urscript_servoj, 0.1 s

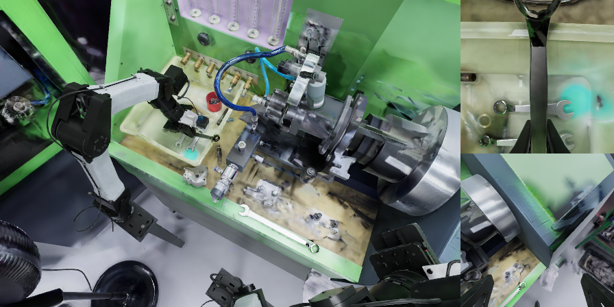R joints -37 72 119 -83 0 0, 206 -389 450, 65 -49 -59, -61 -80 0, 95. L joints 8 105 69 -53 25 89, 331 204 56, 8 -42 -90, -99 -16 -1, 17. Camera 45 -152 853, 34 23 -91, 56 -83 0
servoj([-0.6526, 1.2584, 2.0701, -1.4403, 0.0000, -0.0066]) # right
rq_move(0) # right
servoj([0.1406, 1.8279, 1.2025, -0.9294, 0.4441, 1.5493]) # left
rq_move(210) # left

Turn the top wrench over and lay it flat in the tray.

servoj([0.1487, 1.8039, 1.2844, -1.0787, 0.4337, 1.5264]) # left
rq_move(255) # left
